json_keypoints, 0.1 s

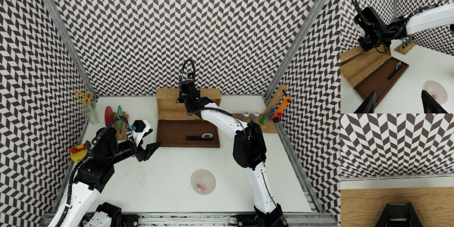R 577 -28 208, 89 -2 -45, -2 -100 0, 22. L 236 125 305, 56 -79 -26, -82 -58 -1, 64. Camera -119 57 879, 63 1 -77, 0 -100 -2
{"right": {"points": [469.9, -25.6, 262.3, 577.4, -7.2, 208.1, 576.4, -49.2, 208.1]}, "left": {"points": [168.1, 219.5, 336.0, 201.2, 100.7, 304.8, 270.0, 149.5, 306.0]}}

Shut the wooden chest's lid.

{"right": {"points": [426.4, -25.9, 274.8, 534.0, -10.5, 220.6, 532.5, -47.7, 219.9]}, "left": {"points": [168.1, 219.3, 335.8, 201.0, 100.4, 304.5, 270.1, 149.4, 305.7]}}
